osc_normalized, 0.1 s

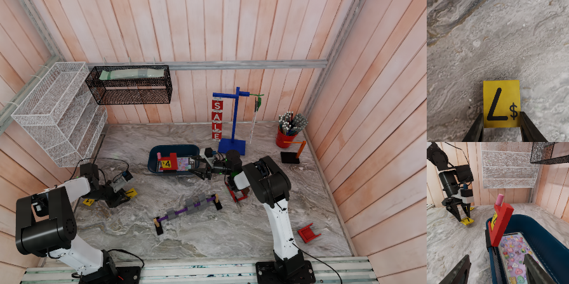R 400 24 123, 18 98 0, 98 -18 1, 60. L 306 321 31, 29 -38 -88, -76 -65 3, 39. Camera -114 -51 893, 64 -2 -77, -3 -100 0

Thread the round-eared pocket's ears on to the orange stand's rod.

[0.000, 0.000, 0.000, 0.000, 0.000, 0.000, -0.32, -0.007, -0.005, -0.009, -0.005, 0.011, 0.002, 0.26]
